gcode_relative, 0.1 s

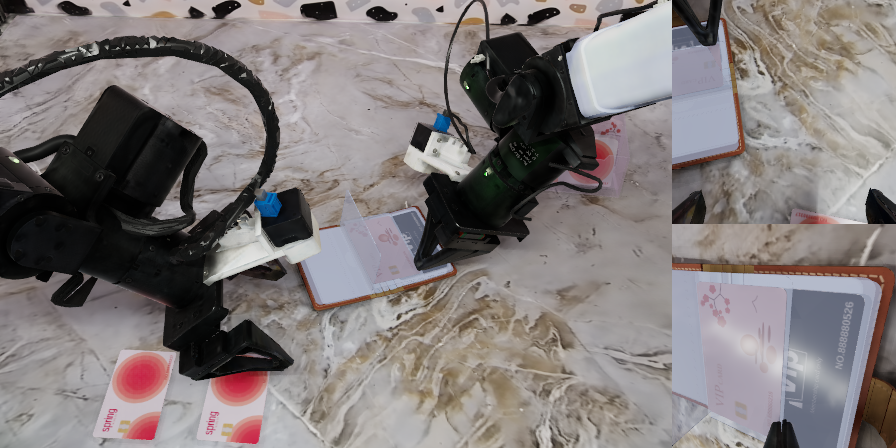R 283 -82 21, -7 50 -86, 38 -79 -49, 0. L 180 61 63, 12 -68 -72, -98 -17 1, 89. Camera -120 -14 517, 67 4 -74, 5 -100 -1

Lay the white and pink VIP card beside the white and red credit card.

T1 G91 G1 X0.4 Y-0.6 Z-0.2 A0.0 B0.1 C-0.2 S0.0
T2 G91 G1 X5.0 Y-3.2 Z0.4 A-0.3 B-0.4 C1.3 S88.5
